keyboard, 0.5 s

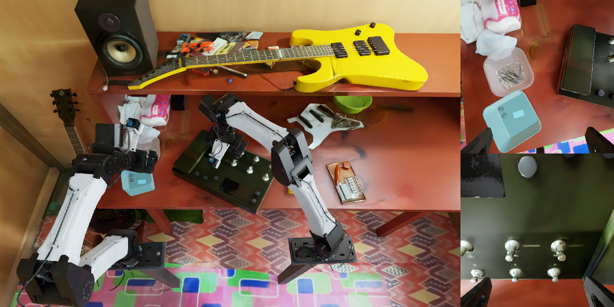R -15 862 525, 0 100 1, -89 -1 45, 94. L -281 756 441, 14 80 58, 97 -1 -23, 94. Camera 958, 0 86 51, 100 0 0

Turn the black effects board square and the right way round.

R> f1 L> a1
